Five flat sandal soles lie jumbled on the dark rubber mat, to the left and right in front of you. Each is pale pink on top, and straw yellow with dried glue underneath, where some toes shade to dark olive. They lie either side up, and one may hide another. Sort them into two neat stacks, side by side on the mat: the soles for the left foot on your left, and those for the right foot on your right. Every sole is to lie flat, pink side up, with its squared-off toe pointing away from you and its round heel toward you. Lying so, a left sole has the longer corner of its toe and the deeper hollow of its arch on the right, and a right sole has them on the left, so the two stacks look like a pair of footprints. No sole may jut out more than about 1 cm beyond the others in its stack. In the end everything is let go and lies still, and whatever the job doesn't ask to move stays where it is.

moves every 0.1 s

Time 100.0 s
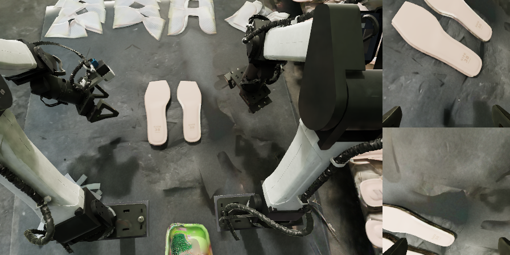C572 R540653324499600500554500416093 L440652318564577506550464421093

hold
hold
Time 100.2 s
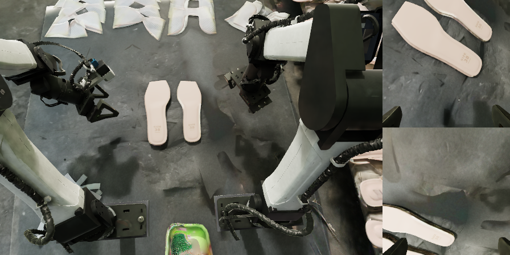C572 R540653324499600500554500416093 L440652318564577506550464421093

done
